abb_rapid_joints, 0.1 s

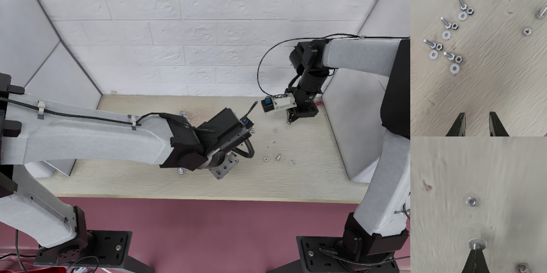R joints 9 115 87 -60 -1 -88, 380 -247 48, 4 2 -100, 99 13 4, 3. L joints -64 95 59 -23 -18 -9, 220 -21 77, 50 -30 -82, -71 -68 -19, 26. Camera -85 12 569, 60 3 -80, 3 -100 -1
T_ROB_R: MoveAbsJ [9.0,115.2,86.9,-59.6,-0.7,-88.3], vmax, fine, tool0;
T_ROB_R: g_MoveTo 2.9;
T_ROB_L: MoveAbsJ [-64.1,94.9,58.6,-23.0,-18.5,-9.3], vmax, fine, tool0;
T_ROB_L: g_MoveTo 25.6;

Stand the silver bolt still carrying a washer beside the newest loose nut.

T_ROB_R: MoveAbsJ [9.1,117.5,84.8,-57.2,0.2,-89.2], vmax, fine, tool0;
T_ROB_R: g_MoveTo 0.0;
T_ROB_L: MoveAbsJ [-60.7,96.4,65.6,-34.9,-10.5,-8.0], vmax, fine, tool0;
T_ROB_L: g_MoveTo 26.3;
